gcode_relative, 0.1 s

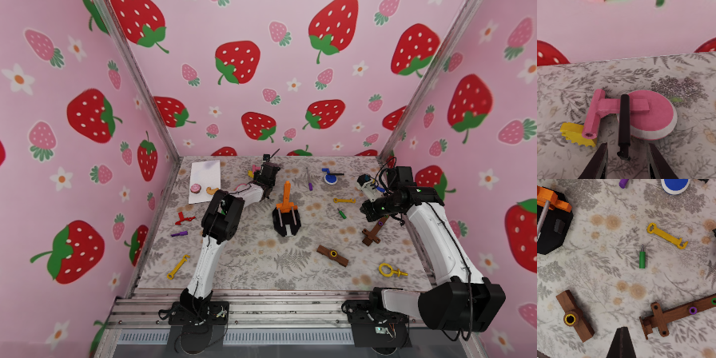R 288 -280 204, 39 22 -89, 44 -90 -3, 0. L 586 88 66, 86 8 -51, 1 -99 -13, 34. Camera -118 62 886, 63 0 -78, -1 -100 -1

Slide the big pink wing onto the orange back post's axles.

T2 G91 G1 X0.0 Y0.0 Z0.0 A0.0 B0.0 C0.0 S34.4
